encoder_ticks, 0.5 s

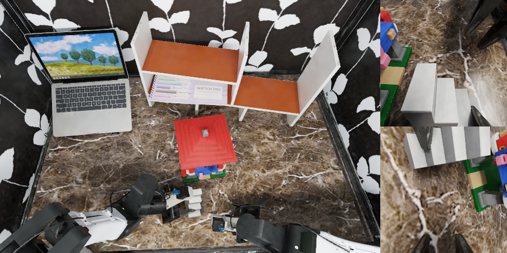R joints 70 55 19 -16 20 -24, 139 -92 64, 52 43 -74, 85 -18 50, 31. L joints -40 89 15 37 37 21, 174 32 50, 11 -88 -47, -99 -15 5, 51. Camera 22 40 818, 49 -2 -87, -3 -100 1
2844,2674,2266,1868,2275,1773,31,1598,3060,2215,2472,2469,2291,51

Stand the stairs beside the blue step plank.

2844,2674,2266,1868,2275,1773,32,1532,3317,2244,2927,2460,2181,36
